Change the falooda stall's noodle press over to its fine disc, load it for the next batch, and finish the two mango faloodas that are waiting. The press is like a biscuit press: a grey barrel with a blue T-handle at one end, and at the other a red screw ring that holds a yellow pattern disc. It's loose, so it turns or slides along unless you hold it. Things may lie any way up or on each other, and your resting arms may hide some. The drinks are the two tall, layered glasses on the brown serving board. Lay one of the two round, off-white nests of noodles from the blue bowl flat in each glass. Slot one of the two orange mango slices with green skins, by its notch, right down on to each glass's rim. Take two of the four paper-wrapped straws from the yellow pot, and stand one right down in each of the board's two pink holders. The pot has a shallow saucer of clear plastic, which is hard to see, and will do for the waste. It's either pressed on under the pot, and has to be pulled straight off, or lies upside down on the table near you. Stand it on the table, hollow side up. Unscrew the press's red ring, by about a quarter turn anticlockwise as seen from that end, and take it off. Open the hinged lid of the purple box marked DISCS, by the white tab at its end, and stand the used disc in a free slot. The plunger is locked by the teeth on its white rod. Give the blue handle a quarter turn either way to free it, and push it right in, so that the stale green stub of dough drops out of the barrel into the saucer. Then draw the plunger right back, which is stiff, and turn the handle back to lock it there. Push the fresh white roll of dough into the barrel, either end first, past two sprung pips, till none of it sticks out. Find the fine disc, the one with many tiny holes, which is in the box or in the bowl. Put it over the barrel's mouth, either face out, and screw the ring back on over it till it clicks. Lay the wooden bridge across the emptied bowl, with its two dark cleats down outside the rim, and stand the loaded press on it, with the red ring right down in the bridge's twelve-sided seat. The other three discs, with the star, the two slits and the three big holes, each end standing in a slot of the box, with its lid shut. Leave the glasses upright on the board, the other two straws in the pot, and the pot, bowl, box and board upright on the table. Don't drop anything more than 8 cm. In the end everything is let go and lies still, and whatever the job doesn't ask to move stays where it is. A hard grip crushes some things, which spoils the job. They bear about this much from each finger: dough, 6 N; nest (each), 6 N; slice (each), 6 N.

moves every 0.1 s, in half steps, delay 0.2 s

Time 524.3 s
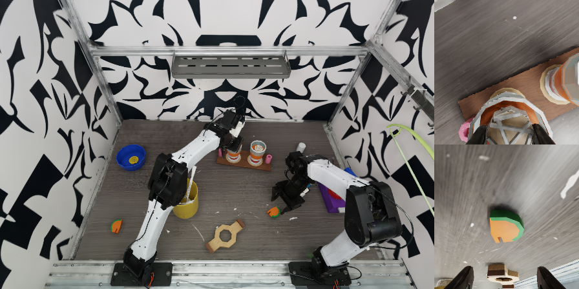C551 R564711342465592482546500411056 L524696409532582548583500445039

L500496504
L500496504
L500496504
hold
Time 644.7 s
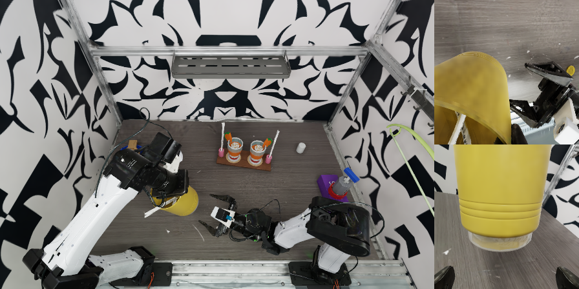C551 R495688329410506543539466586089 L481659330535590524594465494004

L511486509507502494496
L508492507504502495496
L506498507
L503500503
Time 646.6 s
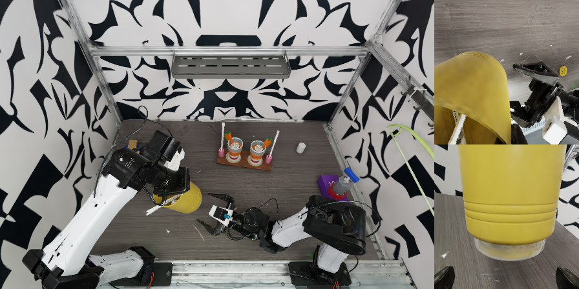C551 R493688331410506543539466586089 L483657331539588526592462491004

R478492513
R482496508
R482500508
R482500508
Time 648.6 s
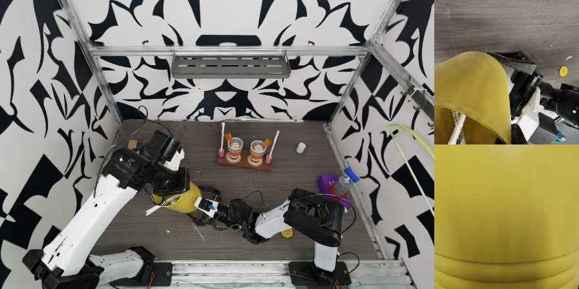C551 R481688338410504543539466586090 L483657331539589526592462491004

R491500496
R491500496
R496498499
R499496497
R500496496
R500496496499500504487
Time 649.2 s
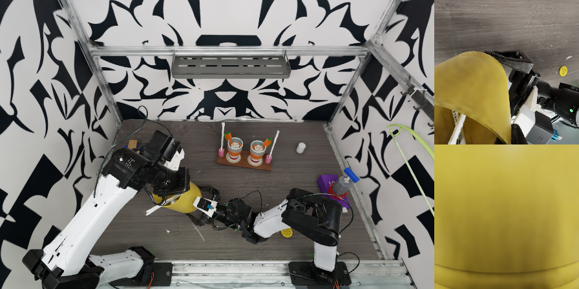C551 R481688338410504543539466586090 L483657331539589526592462491004

R500496496499500504487
R500496496500500504491
R500496496500500504492
R500494496500500504492
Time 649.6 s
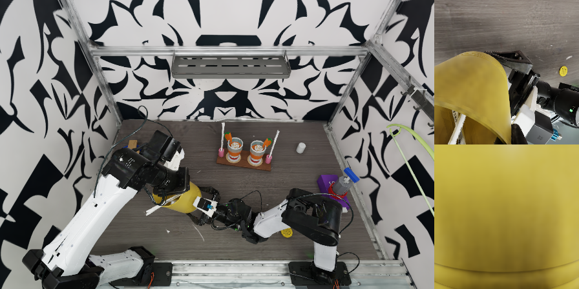C551 R481689338410504543539466586086 L483657331539589526592462491004

R501494498
R503494499
R503494499
R501494498
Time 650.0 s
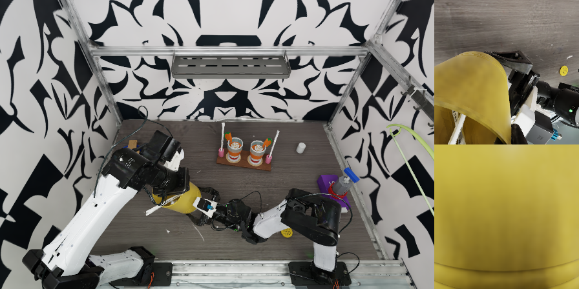C551 R480689338410504543539467586086 L482657331539589525592462491004

R503494499
R503494499
R501496498
R501494498
R500494500
R500496500
R500496500
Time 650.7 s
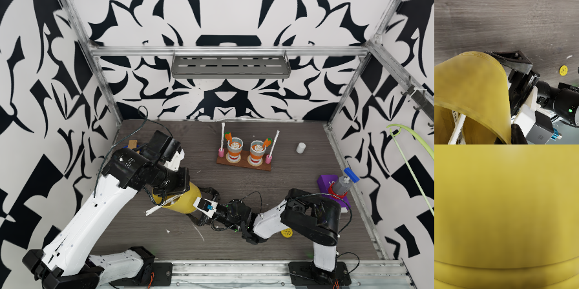C551 R481689338410503543540467586086 L483657331539589525592462491004

R500496500
R500496500
R500496500
R500496500
R500496500
hold
R500496500
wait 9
R503508503500500496490 L498498499
R506520507497502492490 L497496501502500501496
R510530508496502490490 L496494500
R511538509494504487490 L496492500
R514548508493504484490 L494490500504498501496
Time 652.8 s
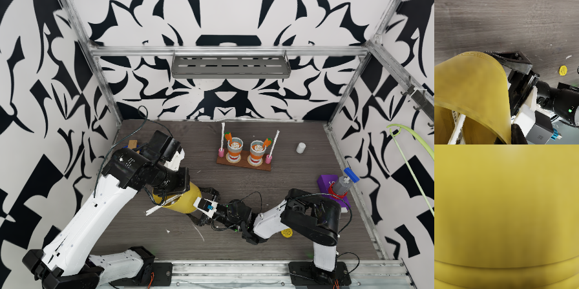C551 R481689338410503543540467586086 L483657331539589525592462491004

R514558508490504481490 L493488501
R516568509490504477490 L491486501
R517576507489504474490 L488484502506498502496
R519586507488504471490 L488484502506498502496
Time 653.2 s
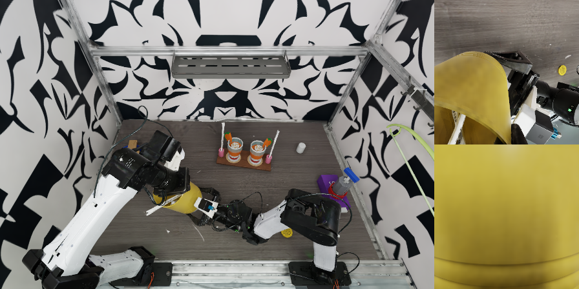C551 R481688338410503543540467586086 L483657331539588525592462491004

R521598506485506468490 L487482501507498503496
R522608509484506465490 L486480503507496503496
R524616510483506461490 L484480502507496503496
R526626510482508458490 L483478504507496503496
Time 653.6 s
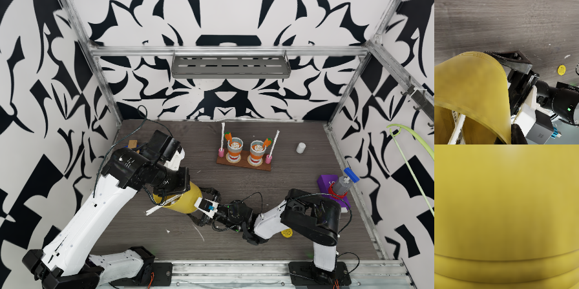C551 R481688338410502543540467585086 L483656331540588525592461491004

R529634509479508455490 L483476504509496504496
R529634509479508455490 L483478504509496504496
R529634509479508455490 L483478504510496502496
R529634509480508453490 L483478504510496502496
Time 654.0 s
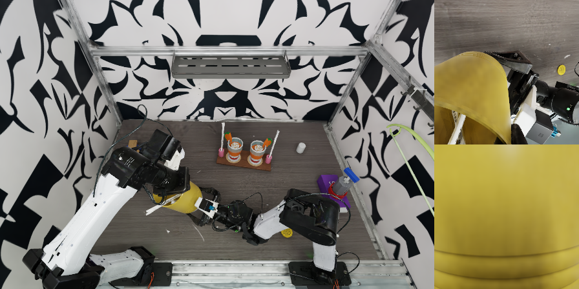C551 R481688338410501543541467585086 L483656331539588525592462491004

R529634509480508453490 L483478504510496502496
R529634509480508453490 L483478504510496502496
R529636509480508453490 L484480502510496502496
R529640509478508452490 L485484505507496503496
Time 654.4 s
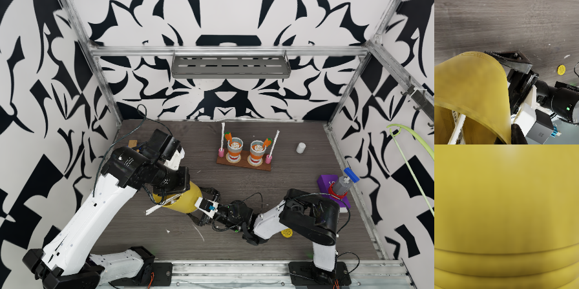C551 R481687338410500543541467585086 L483656331540588525592461491004

R529642509479508451490 L485488505507496503496
R525634508480506453490 L490496504507498503496
R516588504486502466490 L503514497
R509544506493502480490 L514522493489506500496
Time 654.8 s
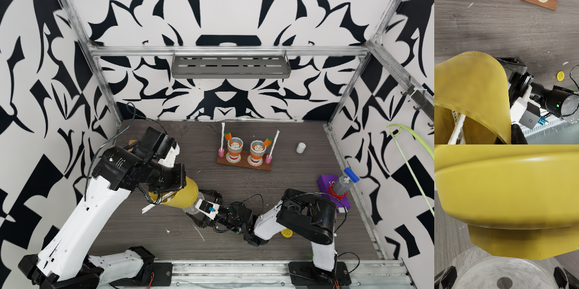C551 R483697338411511545540467586086 L480651332538587533592463492004

R507524505496502488490 L516524493487506499496
R503514503497500492490 L516520493489506500496
R499504502 L511514494492504499496
L509504493494504498496
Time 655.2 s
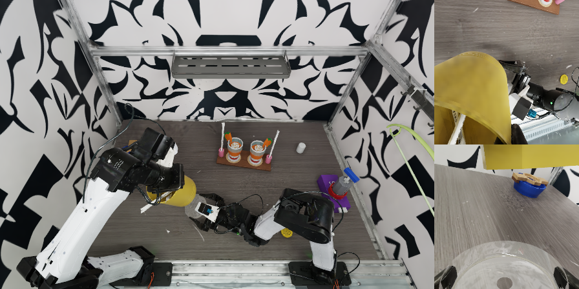C551 R485705338413522545537467587086 L479652333536587533593464492004

R496492500 L507500494
R496488500 L504498495
R496486500
R496486500
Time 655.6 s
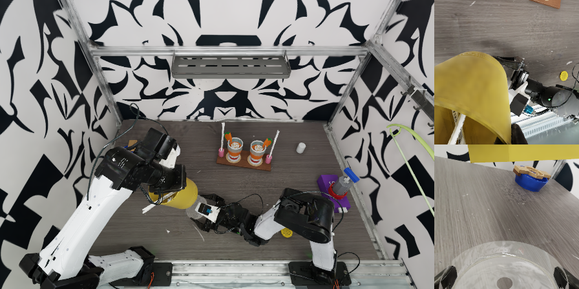C551 R486707339414525545537467587086 L480653332537588530593464492004

R496486500
R496488500
R498490499
R498492499
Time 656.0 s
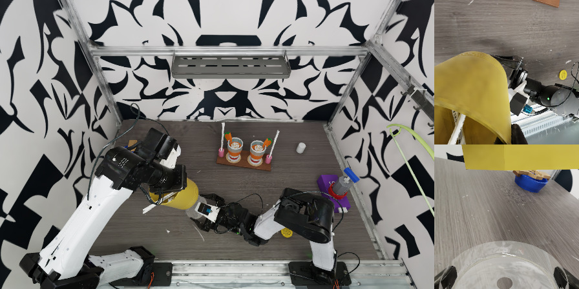C551 R485706339414524545537467587086 L481653332538588530593463491004

R500492500
R500492500
R500492500
R500496500
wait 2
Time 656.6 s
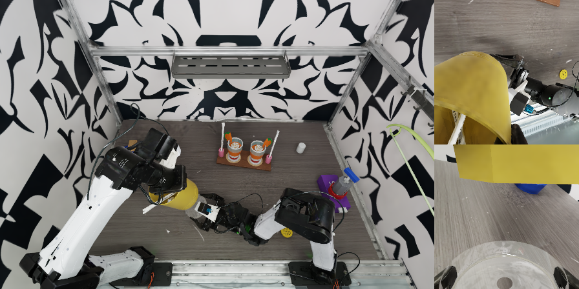C551 R485705339414523545537467587086 L480653332537588529593463491004

hold
hold
hold
R528502483499500502490
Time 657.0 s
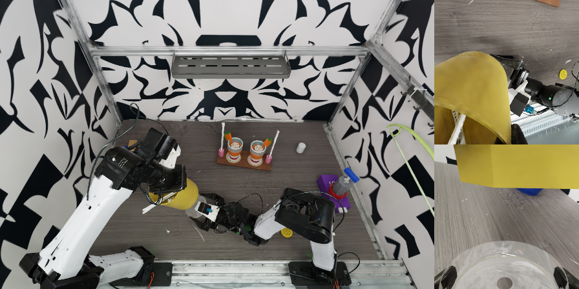C551 R485705339414523545537467587086 L480653332538588530593463491004

R555498466
R603510470490508498490
R628514487482516497490
R634508537476530501490
R628502578472542506490
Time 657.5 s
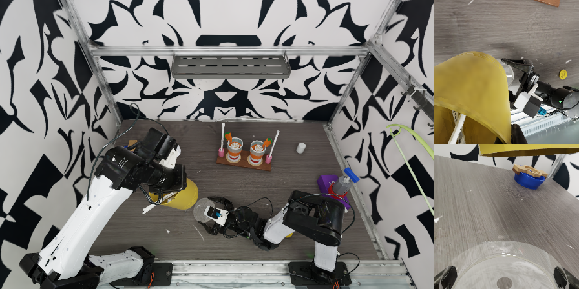C551 R496706335415525546538468587086 L480653332538588530593463491004

R622504592468548509490 L499500504502498501496
R625516585463550507490 L497500507504496501496
R633524571462548508490 L502522516499496508496
R638522564463548511490 L507544525493496517496
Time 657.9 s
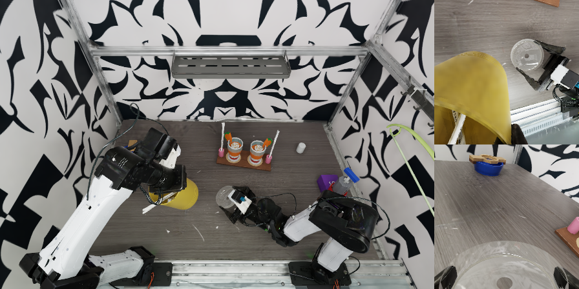C551 R517701349427524564560478577086 L481653332538588530593463491004

R633548549462546508490 L513568533487496523496
R621572538462542504490 L513584538484494528496
R580588515466528499490 L508588538484492528496
R547586502470516499490 L507586537486492529496
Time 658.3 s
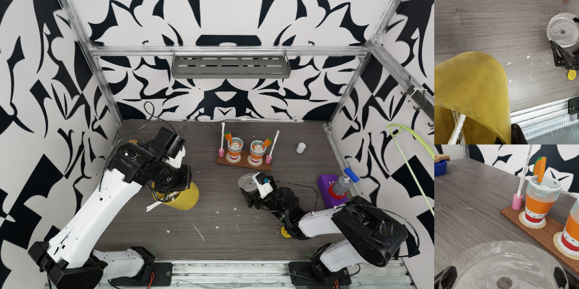C551 R539699363445527579581492558086 L482659334531592525595470492004

R519574490477506497490 L507584537486492529496
R509556489486502498490 L508584538486494529496
R506546490489500500490 L508586533485494526496
R507546488489500500490 L506586528486494524496
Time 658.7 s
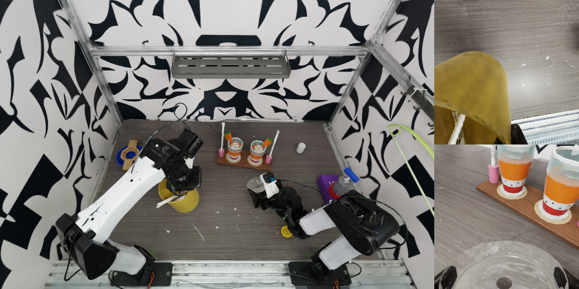C551 R547709365454537581586497551086 L485671340517597517599483496004

R504536489490500498490 L500572517491496518496
R504526489492500499490 L496558511495496513496
R504518491494500500490 L490548503498496510496
R504518491494500500490 L489548500499496508496
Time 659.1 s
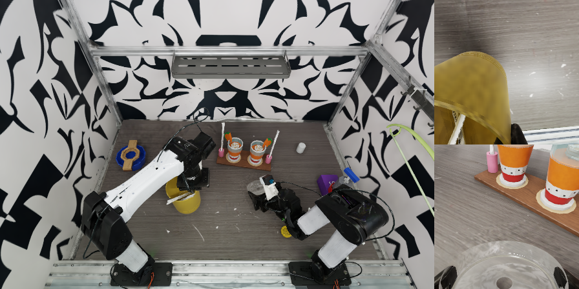C551 R548714364454539580586498551086 L488683344508599510600492497004

R504520491494500500490 L487550495496496509496
R504522489492500499490 L484548491494496509496
R504520491492500499490 L486534492497498507496
R502514494 L485526494497498507496
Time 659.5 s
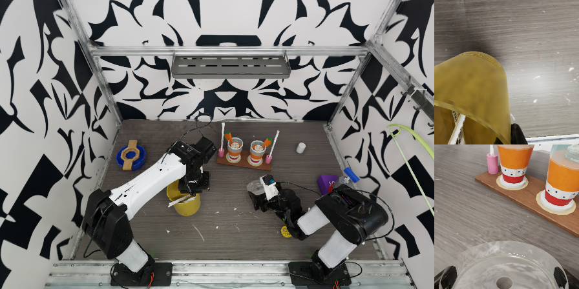C551 R548714364454539580586498551086 L488688345506599510600494498004

R501510496 L487518495497498507496
R501510496 L487516495497498507496
R501508496 L486516492497498507496
R501506498 L486516492497498507496
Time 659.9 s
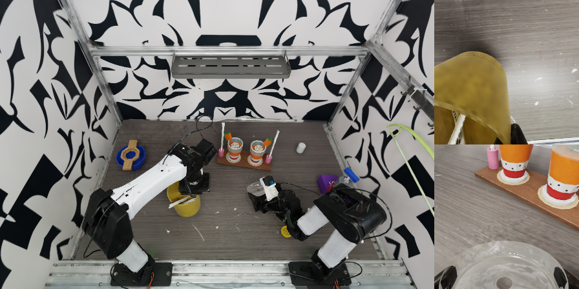C551 R548715363454541579586499551086 L488690345506599510600494498004

R501504498 L486512492497498507496
L491506496
L494504498
L495504496
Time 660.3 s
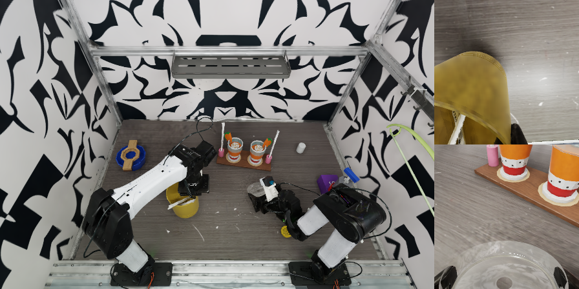C551 R548716363454542578586499551086 L487691344504599509600496498004

L498504495
L497502497
hold
hold
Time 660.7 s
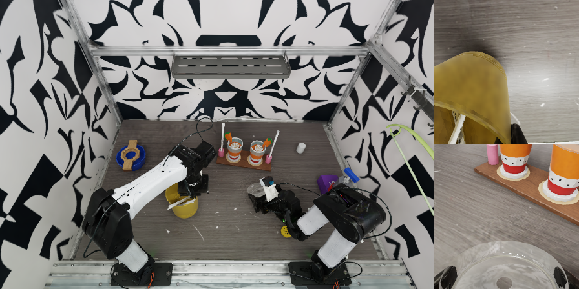C551 R548716363454542578586499551086 L486692344503600509600497499004

hold
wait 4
R499498502502500501506 L502506501
R499500504 L502512501
R499500504504500501514 L502512501500500500522
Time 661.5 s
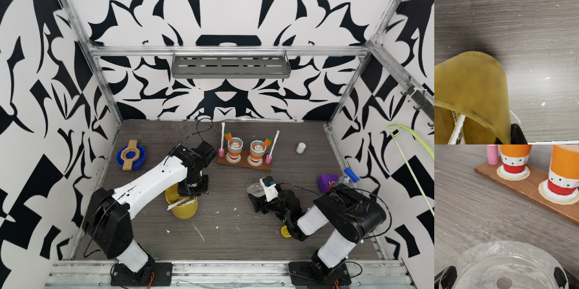C551 R548716363454542578586499551086 L486692344503600509600497499004

R499502504 L503508503501500498522
R499504502 L499504497498500499517
R500504500504500501496 L493504491495500502500
R501504498 L494480489
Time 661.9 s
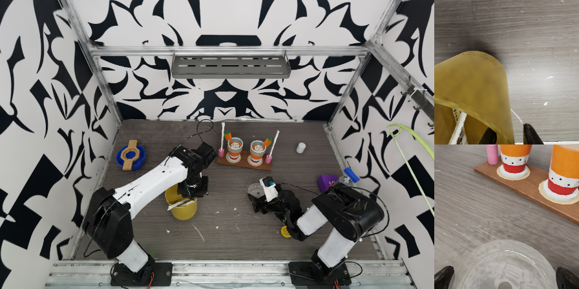C551 R548717363454542578586499551090 L485693343502600507600498499025

R501506496 L496458490
R501504496 L503436499501500498500
R501506496 L509424510504500495500
R502508494 L507436509504500495500
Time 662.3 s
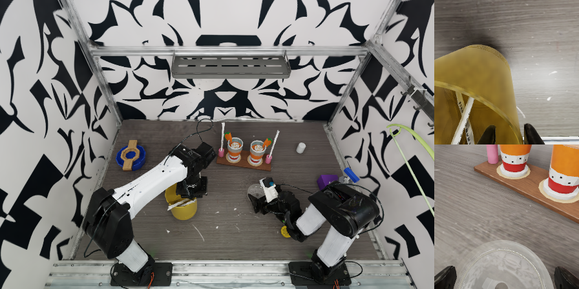C551 R548717363454541579586499551087 L484691342500600505600500499026

R502508494 L506452507
R502510494 L502472501
R503512493 L503484499
R503514493 L503490499
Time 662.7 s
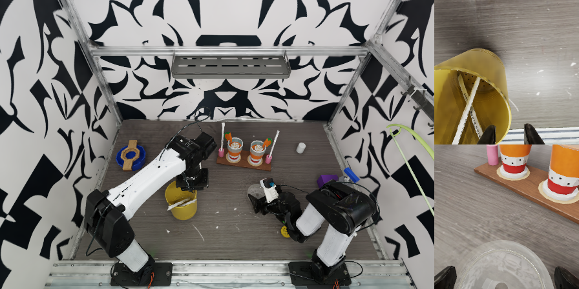C551 R548717363454540579586499551087 L486681344502600508600498499026

R504516491 L504490501
R504518491 L505490504
R504520491 L506490507
R504522489 L505492504
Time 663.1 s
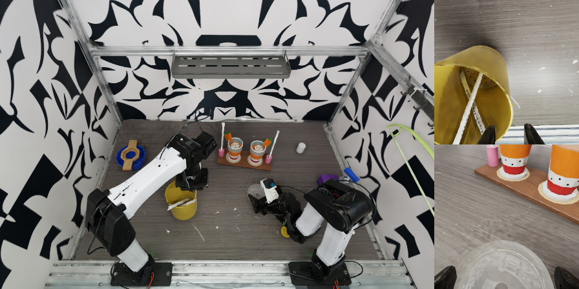C551 R548717363453538580586499551087 L486681343501600507600499499026

R504524489494500498500 L504496501
R505528487493500497500
R506532485491500494500
R506532485490500494504
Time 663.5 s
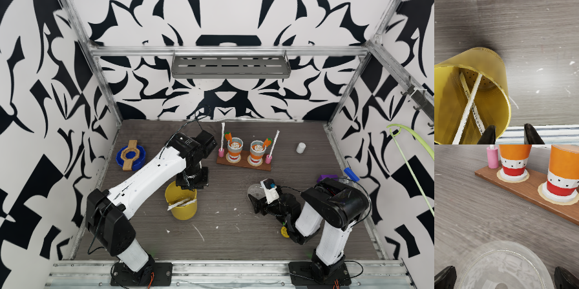C551 R548717363453537580586500551087 L486680344502600508600498499026

R508532486490500494500
R508532486489500491500
R508532486489500491500
R508532486489500491500
